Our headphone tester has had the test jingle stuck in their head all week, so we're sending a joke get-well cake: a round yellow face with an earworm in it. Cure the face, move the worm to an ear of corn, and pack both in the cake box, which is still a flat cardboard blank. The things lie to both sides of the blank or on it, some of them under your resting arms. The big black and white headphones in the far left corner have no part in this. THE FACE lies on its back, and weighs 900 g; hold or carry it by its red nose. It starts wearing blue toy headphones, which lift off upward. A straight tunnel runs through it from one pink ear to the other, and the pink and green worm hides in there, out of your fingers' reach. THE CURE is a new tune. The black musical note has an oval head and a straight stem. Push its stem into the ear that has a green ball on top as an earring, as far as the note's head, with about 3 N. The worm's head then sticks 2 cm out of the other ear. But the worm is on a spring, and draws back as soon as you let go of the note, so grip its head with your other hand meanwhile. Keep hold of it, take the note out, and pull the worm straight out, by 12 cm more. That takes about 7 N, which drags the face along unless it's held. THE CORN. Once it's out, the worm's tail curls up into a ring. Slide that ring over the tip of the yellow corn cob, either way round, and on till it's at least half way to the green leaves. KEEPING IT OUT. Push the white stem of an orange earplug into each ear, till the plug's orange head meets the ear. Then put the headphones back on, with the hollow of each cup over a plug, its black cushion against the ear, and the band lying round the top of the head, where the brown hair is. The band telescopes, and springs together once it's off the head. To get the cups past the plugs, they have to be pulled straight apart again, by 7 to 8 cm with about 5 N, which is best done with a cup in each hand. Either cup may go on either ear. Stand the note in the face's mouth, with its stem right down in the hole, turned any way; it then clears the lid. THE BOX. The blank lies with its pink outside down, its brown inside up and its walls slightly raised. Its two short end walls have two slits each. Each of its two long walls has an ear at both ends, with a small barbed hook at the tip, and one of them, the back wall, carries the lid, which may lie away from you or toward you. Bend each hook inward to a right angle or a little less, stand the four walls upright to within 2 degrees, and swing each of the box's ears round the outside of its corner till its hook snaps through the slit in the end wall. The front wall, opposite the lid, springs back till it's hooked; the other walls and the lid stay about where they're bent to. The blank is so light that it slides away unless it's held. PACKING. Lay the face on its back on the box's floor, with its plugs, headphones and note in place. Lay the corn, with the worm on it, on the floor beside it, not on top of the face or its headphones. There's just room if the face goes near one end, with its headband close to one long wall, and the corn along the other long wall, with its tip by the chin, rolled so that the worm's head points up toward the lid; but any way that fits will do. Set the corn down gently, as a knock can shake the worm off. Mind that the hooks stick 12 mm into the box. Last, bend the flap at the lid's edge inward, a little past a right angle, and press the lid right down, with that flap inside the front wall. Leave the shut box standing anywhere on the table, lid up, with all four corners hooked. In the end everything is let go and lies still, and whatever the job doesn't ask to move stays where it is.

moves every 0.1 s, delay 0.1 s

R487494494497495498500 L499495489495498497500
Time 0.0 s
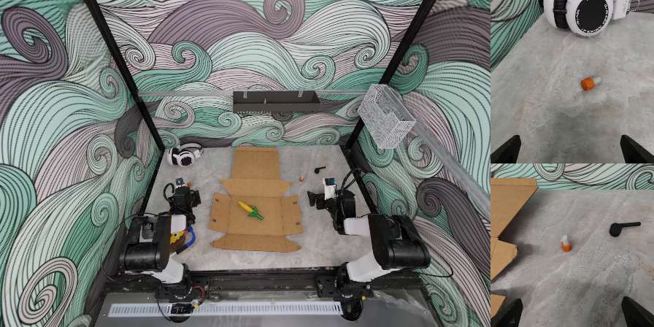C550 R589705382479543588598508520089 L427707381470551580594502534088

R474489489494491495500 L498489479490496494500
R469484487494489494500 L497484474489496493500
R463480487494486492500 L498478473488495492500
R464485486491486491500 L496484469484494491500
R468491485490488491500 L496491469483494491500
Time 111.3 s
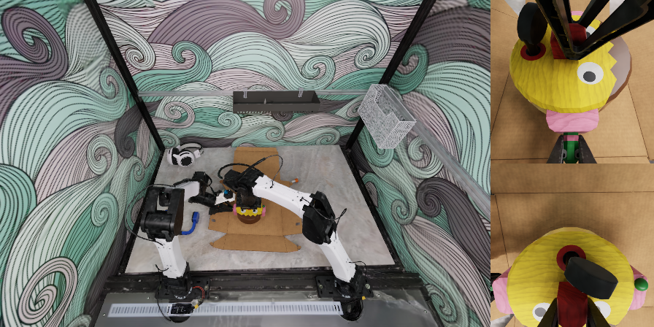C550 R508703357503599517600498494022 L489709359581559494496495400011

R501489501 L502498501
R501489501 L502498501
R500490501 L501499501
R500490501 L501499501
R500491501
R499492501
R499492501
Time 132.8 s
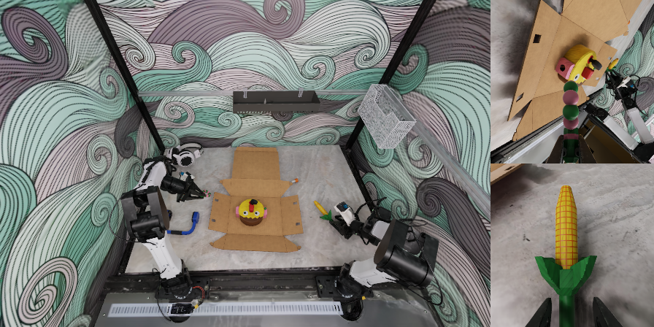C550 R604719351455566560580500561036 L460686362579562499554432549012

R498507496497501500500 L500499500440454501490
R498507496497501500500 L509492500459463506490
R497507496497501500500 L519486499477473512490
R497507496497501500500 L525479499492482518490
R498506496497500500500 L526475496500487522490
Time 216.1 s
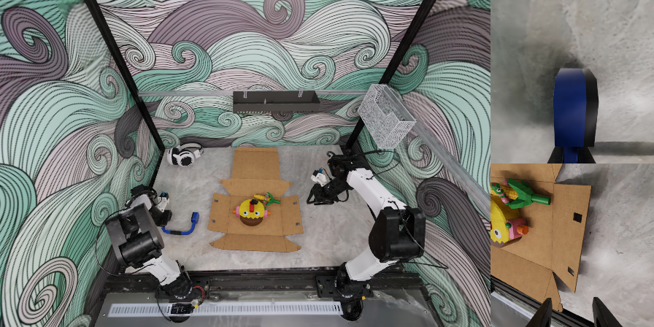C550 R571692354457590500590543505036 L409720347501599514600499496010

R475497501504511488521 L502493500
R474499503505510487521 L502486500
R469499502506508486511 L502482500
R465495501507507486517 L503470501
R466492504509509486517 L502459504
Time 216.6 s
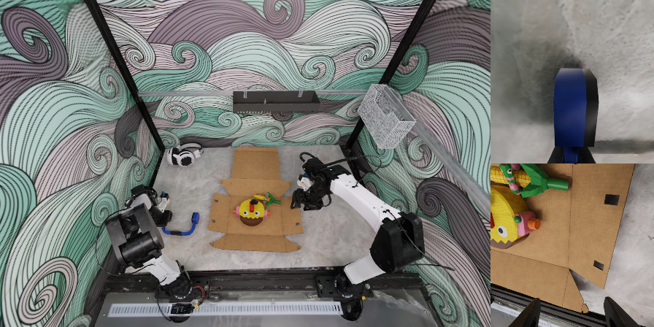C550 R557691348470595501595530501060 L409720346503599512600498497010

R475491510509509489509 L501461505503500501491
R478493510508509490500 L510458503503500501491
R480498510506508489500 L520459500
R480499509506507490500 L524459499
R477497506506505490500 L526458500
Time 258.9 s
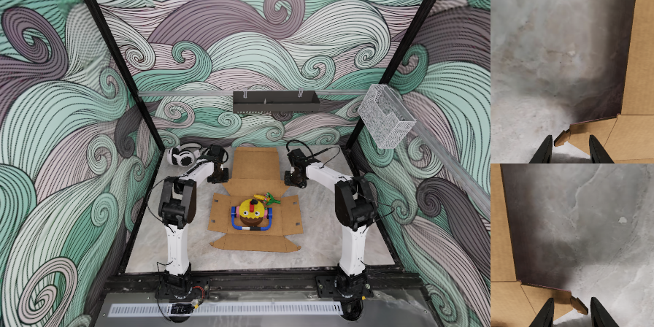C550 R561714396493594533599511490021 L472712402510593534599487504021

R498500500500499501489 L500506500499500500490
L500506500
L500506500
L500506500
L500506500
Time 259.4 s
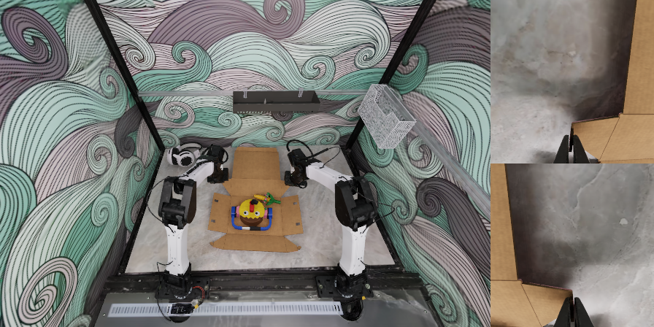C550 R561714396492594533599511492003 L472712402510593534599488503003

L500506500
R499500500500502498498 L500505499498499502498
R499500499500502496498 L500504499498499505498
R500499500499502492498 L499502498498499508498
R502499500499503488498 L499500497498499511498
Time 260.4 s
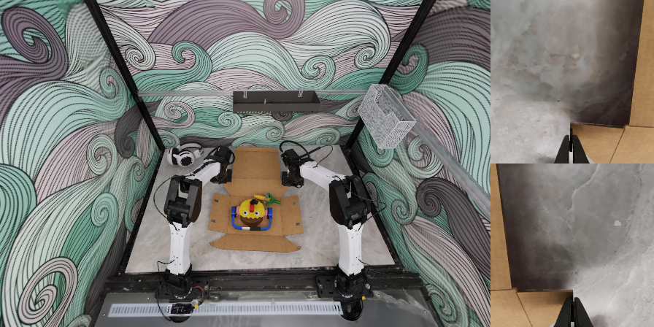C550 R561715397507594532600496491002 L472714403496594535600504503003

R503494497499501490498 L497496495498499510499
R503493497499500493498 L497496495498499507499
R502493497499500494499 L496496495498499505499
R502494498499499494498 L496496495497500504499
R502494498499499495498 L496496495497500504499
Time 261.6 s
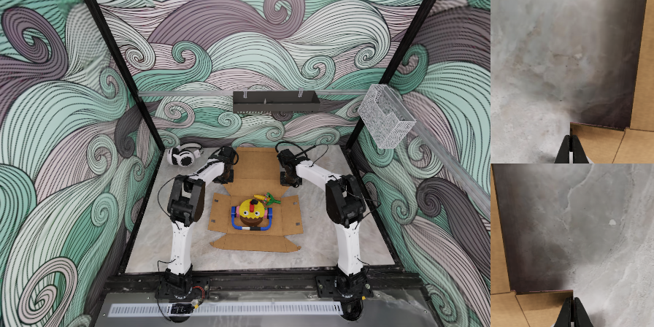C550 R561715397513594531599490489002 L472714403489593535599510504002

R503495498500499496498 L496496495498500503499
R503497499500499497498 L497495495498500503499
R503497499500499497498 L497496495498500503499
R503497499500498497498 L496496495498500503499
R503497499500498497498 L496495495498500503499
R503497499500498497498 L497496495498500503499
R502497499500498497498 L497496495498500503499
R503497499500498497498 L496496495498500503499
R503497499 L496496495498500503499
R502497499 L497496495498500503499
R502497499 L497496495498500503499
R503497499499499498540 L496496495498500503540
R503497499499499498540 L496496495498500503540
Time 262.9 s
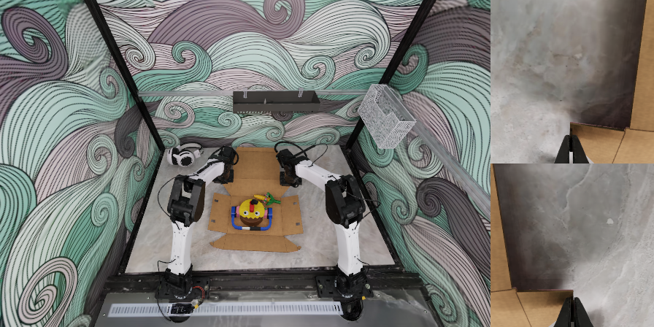C550 R561714396515594531599488489009 L472714403489593535599511504009

R501497500500499499526 L497495495498500503527
R499497503 L497495496498500503500
R498497503 L497495497499500503500
R497497503 L498494498
R497498503 L498494498
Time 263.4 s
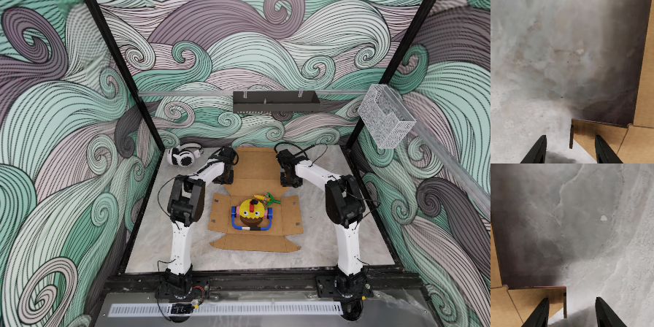C550 R563714395518594530598485489041 L472714402488593533599511504042

R497498503 L498494498
R497498503 L498494498
R497498503 L498494499
R497498503 L498494498
R496495502 L499492498
R496493501 L500489498
R495483498 L501479494
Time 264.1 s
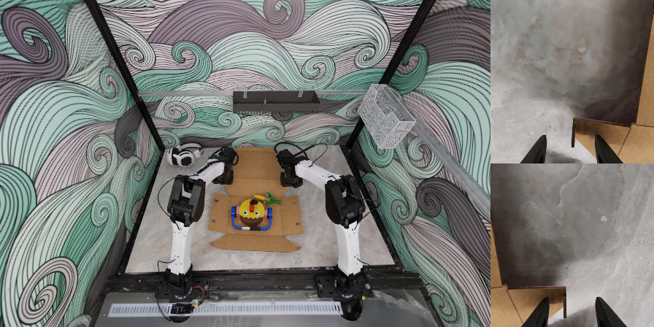C550 R563714395518594530598484489041 L472714402487594533599512505042

R493472494 L503468491
R492461488 L504456487
R491453483 L504445484502501500500
R494457471500500504500 L501448472501501498500
R497466462498501506500 L498456462500501497500
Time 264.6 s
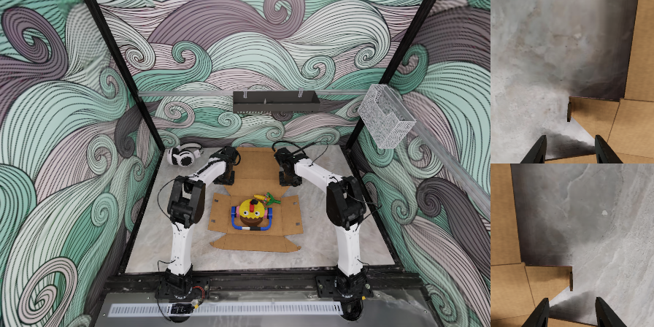C550 R560707392518594529598484492041 L473709397486595530599513503042

R500479461496501506500 L496469460498502497500
R501493454493501506500 L496484455495502496500
R499500452493501507500 L497491454494503495500
R498502448492500508500 L498494451493503495500
R496498449493500509500 L499490451494503494500
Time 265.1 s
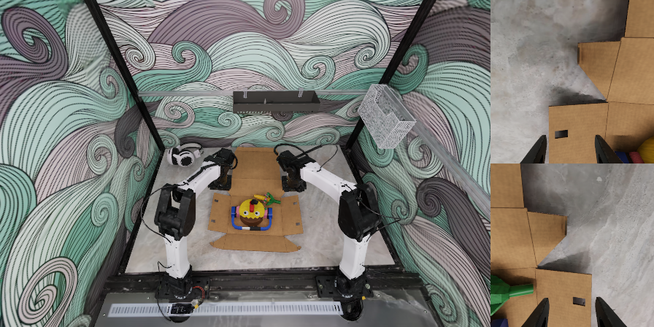C550 R560702378514596525599487494041 L471703383489596525599511502042

R495496451494501510500 L500488452495503493500
R495498450494501509500 L499490450495503493500
R496500449493501509505 L499492449494503493500
R496501448492501509505 L499494449494503494500
R497502448492501509500 L499495449493503494500
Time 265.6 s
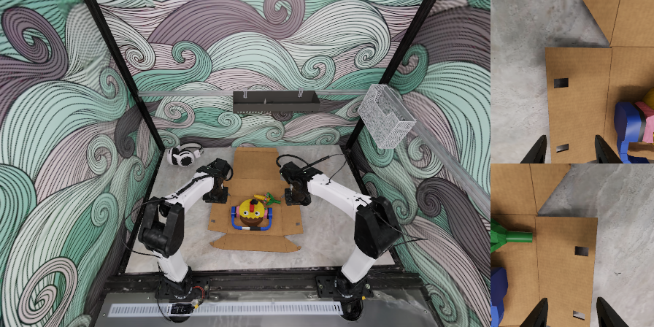C550 R560701360507598519600493497044 L470703365496598518600505499042

R497502460493502507500 L500494462495503495500
R497502460493502507500 L499494462495502495500
R498503457493502508500 L499496458494503494500
R499504454492501507500 L498497455493503495500
R498502452492501508500 L498496452493503495500
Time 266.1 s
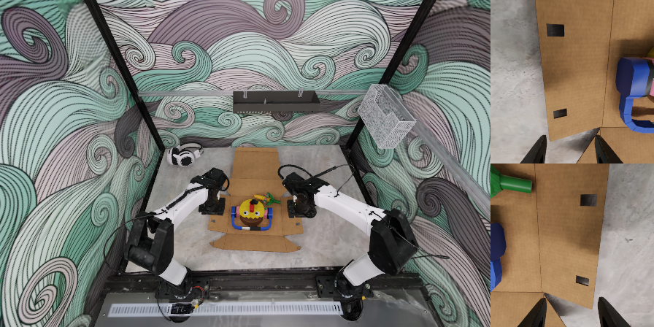C550 R559702345501599513600499499045 L469704350501599512600499497042

R497502453492501508500 L498496453493503494500
R499503460492502506500 L498498460494502496500
R500503462492502505500 L498497463494502496500
R499503466492502505500 L499498466494502496500
R501505464492502505500 L498499466494502496500
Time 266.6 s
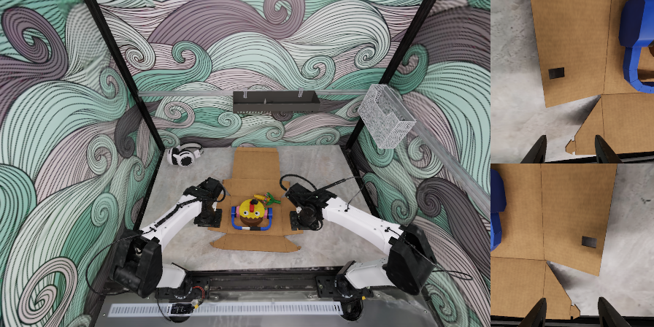C550 R558702332495600508600505501045 L468704337506600507600495495042

R501504472493502504500 L498498473495502497500
R501503476494502504500 L499497476495502497500
R500503478494502503500 L500498478495502498500
R501504477494502503500 L499498477495502498500
R501503478494502503500 L499498478496502498500
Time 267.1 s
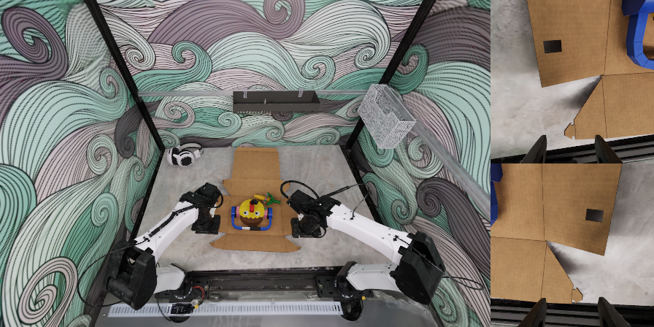C550 R558703325492600505600508501045 L467704330508600503600492495042

R502503480494502502500 L498498479496501498500
R502504480494502502500 L499498480496501498500
R502504480494502502500 L499498480496501498500
R503504481494502502500 L499498482496502498500
R502503485495502502500 L499498485496501499500
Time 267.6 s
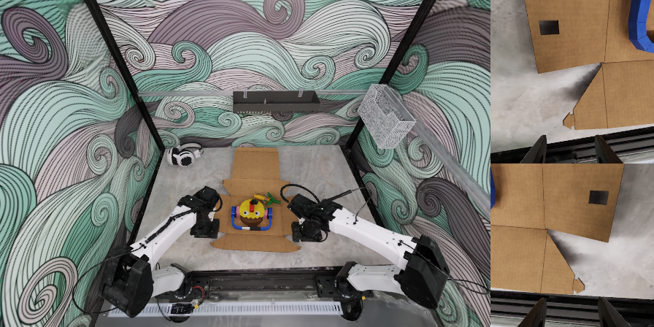C550 R558703321490599503600510501045 L467704326510600502599491494042

R502503487495502501500 L499498487497501499500
R502503488495502501500 L499498489497501499500
R502503489495502501500 L499498489497501499500
R502503489496502501500 L500498490497502499500
R502503490496501501500 L499498490497502499500
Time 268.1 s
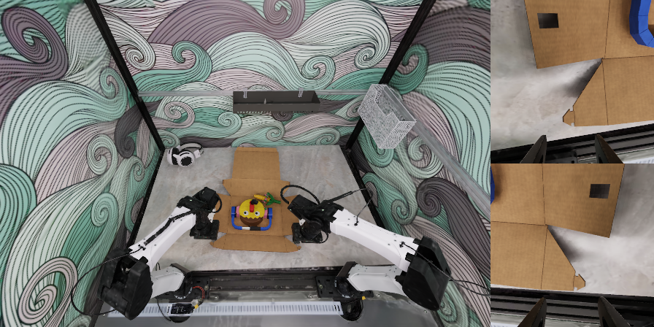C550 R558703320490599502599510500045 L467704325510599501599490494042

R502503490496501501500 L499498490497501499500
R503503490496501501500 L499498490497501499500
R503503490496501501500 L499498490497502499500
R503503490496501501500 L499498490497502499500
R503503490496501501500 L499498490
R503503490496501501500 L499498490
R502502492496501501500 L499498490
R501501495497502501500 L499498492
R500501497 L499498494
L499499496
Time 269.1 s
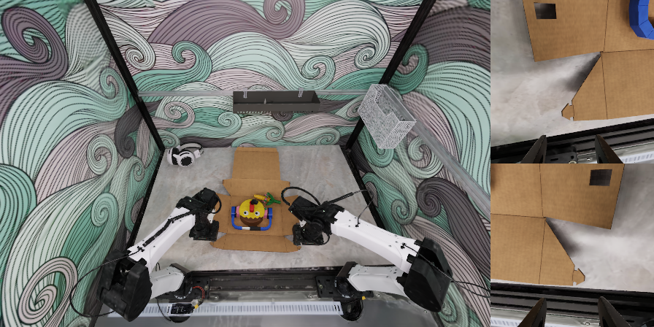C550 R558703318489599499599511500046 L467704323511599499599489494042

L500500498
hold
hold
hold
hold
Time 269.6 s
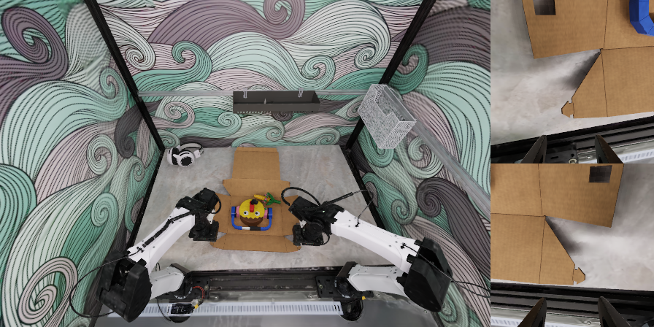C550 R558703317488599499599512499046 L467703323511599498599489494042

hold
hold
R500507499 L502506500
R499512497 L503512500
R499513497 L504513500
R495510500 L506512504
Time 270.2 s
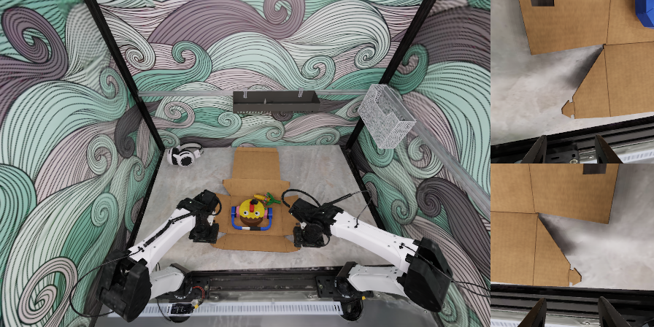C550 R559706316490599497599510498046 L467706321510599497599490493042

R493508502503500502500 L506510506503498499500
R493508503503500502500 L506511506502498499500
R494507503 L505509506
R494506504 L504509506
R494507504 L504509506
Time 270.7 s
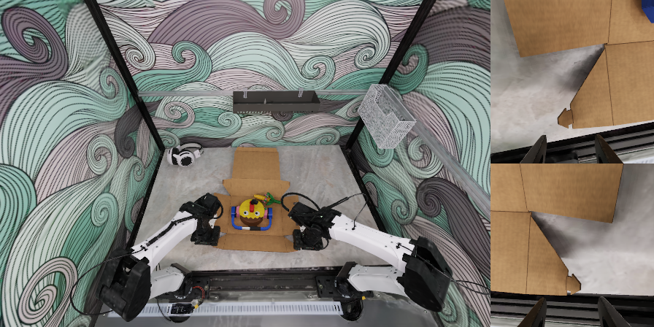C550 R559709315489599497599511497046 L468709321511599497599489492042

R494507504 L503510505
R495506503 L503507505
R495504503 L503505505
R496503503 L503503505
R497502503 L503503504
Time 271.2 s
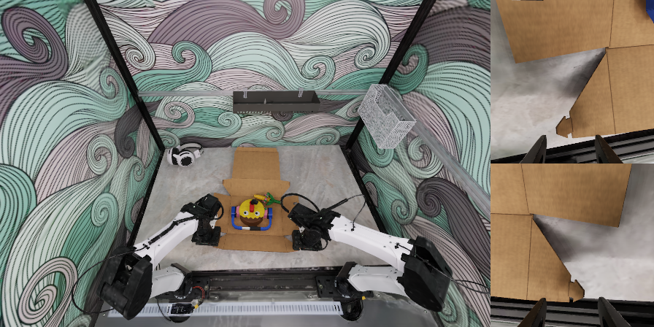C550 R558711315488599499599512497046 L468711321511599498599489492042

R497502503 L502502504
R497502502 L502502503
R497502502 L502502503
R497502502 L502502503
R497502502 L501502503
R497502502 L501502504
R498502503 L501503503
R499502503 L501502503
R499501502 L501502504
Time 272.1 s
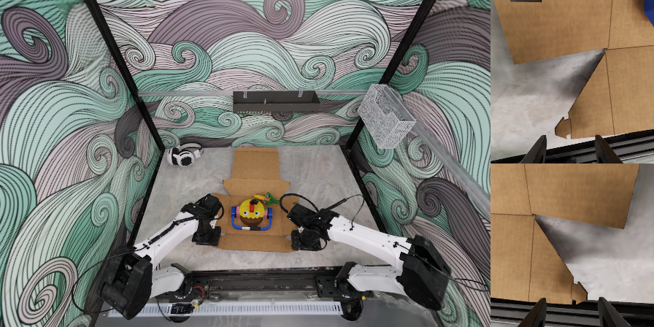C550 R557711315488599499599512497046 L468711321511599498599489492042

L501502504
L501502504
L501502504
L501502504
L501502503
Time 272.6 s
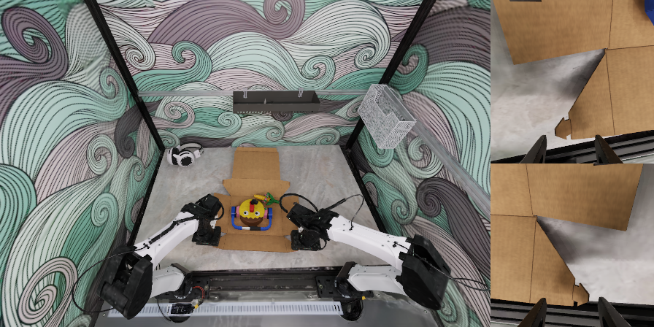C550 R557712316488599499599512497046 L468712321511599498599489492042

L501501503
L501500502
R500502501 L501503501
R500504501 L501505501
R500505501 L500507500
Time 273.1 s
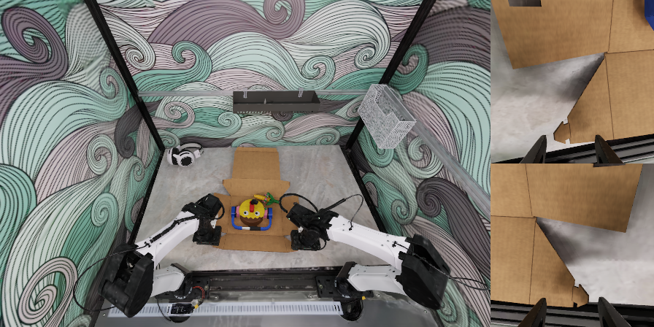C550 R557712316488599499599512498046 L469712322511599498599489493042

R500505501 L500507500
R500503500 L500504500
L501502501
R501501500500500500460 L501501501501500500460
R501501500500500500460 L500501500500500501460
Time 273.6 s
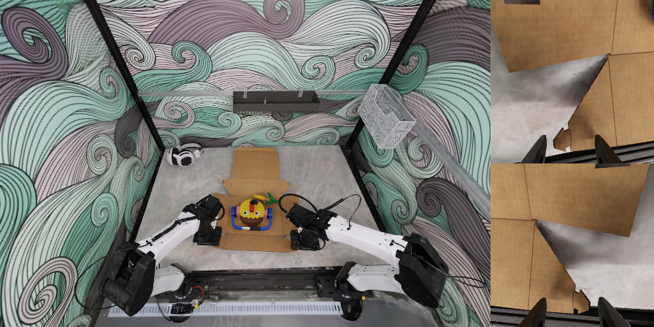C550 R557713316488599499599512498035 L469714322511599498599489493032

R500501500500499500475 L500501500500500500480
hold
hold
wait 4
R500500500500499498498 L501500500501502503498
R500500500500499495498 L501500500501502505498
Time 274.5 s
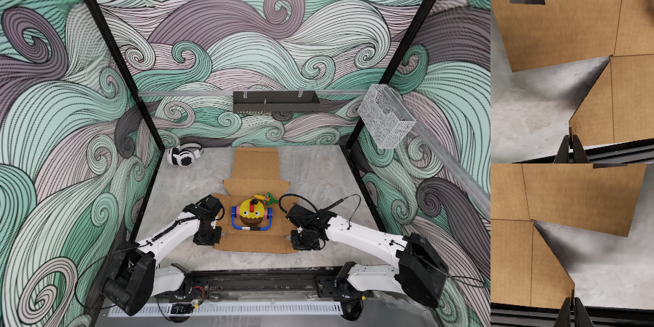C550 R557713316489599499599511497003 L468714322511599498599489495003

R500499500500500492498 L501499500501501509498
R500497501500500490498 L501497501502501510498
R500494503500501489498 L501495502502500512498
R500493503500502488498 L501493503502499512498
R500492503501502487498 L500492504503498512498
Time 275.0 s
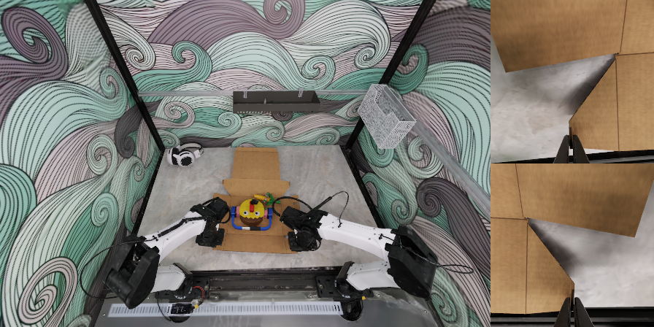C550 R557714316500600498600500500003 L468715321499600499600501491003

R501492503501503487498 L500492504503497512498
R501492503502503490498 L500492504503497510498
R500492504502503494498 L501492505503497507499
R500492504502503497498 L501492504503497504499
R500492504502503498498 L501493504503497502499
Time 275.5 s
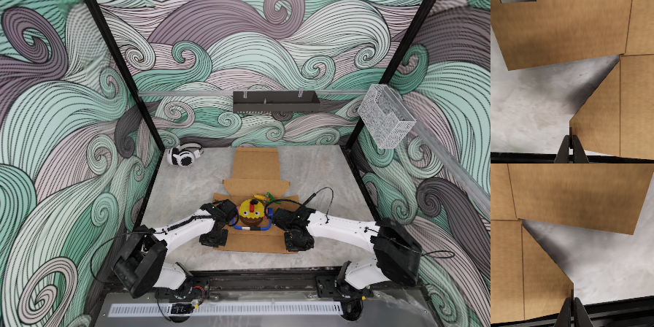C550 R557714316512599497599488501002 L468715322487599500599513490003

R500492504502503498498 L501493504503497501499
R500493504502503498498 L501493504502497501499
R500493504502503499498 L501493504502498501499
R500493504502503499498 L501493504502498501499
R500493504502503499498 L501493504502498501499
R500493504502503499498 L501493504502498501499
R499493504502503499498 L501493504502498501499
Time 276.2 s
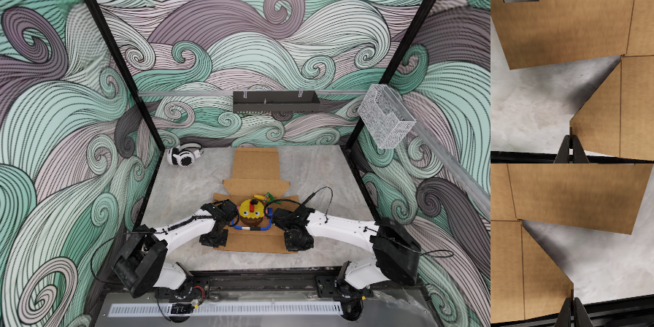C550 R557714316513599498599487501002 L468715322486599500599514491002

R500493504502503499498 L501494504
R500494503502502499499 L501496503
R500496503502502499499 L500498502
R500496503 L500499502
R500496503
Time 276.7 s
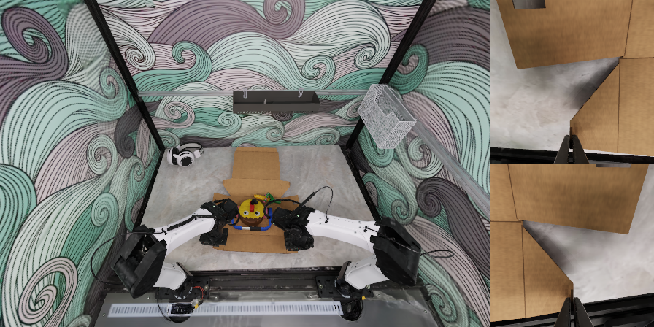C550 R557713316513599498599487500002 L468713322486599501599514492002

R500496503
R500496503
R500496503
R500497502
R500498502
R500499502
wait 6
R500499501501501500540 L500500500501499500540
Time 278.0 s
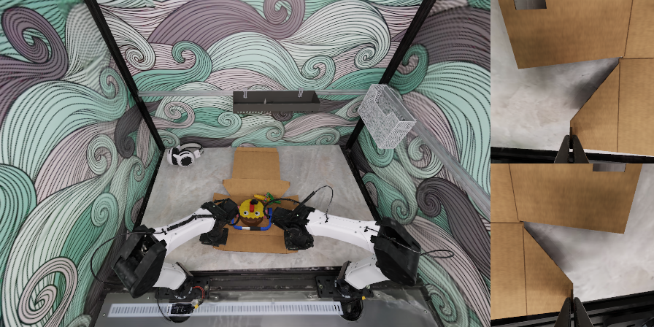C550 R557712316514599498599486500002 L468713322485599501599515492002

R500500501501501500540 L500500500500499500540
R500500500500500501526 L500500500500500500527
R500501497 L499500498
R500501496498498501500 L498501497
R500501496497498501500 L498501497
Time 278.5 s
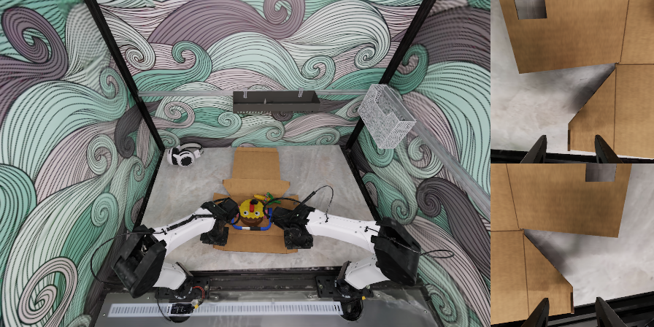C550 R557712318515599501599485496041 L469713323486599503599514494042

R500501496497497501500 L498501496
R500501496497497501500 L498501497
R500501496497497501500 L498501497
R500501496497497501500 L498501496
R500501496497497501500 L498501496
R500498496497497501500 L498498496
R499496496497497501500 L499496496
R498484496497498501500 L500484496
R497474495497498500500 L501474495
R498465497497498502500 L500466496498501500500
